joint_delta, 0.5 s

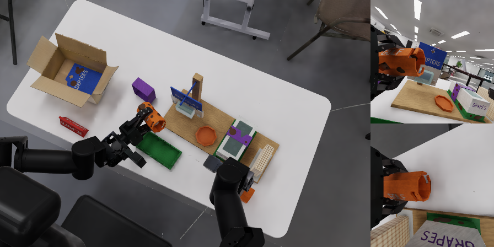R joints -61 -52 96 -82 3 41 55, 432 -410 24, -2 -24 -97, 100 -10 0, 56. L joints -21 22 -68 -89 -30 34 32, 495 -5 134, 96 -29 -1, -11 -32 -94, 56. Camera 188 -314 1340, 27 15 -95, 49 -87 0

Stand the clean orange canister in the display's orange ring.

R481464483400491566511494 L500500500500500500500490
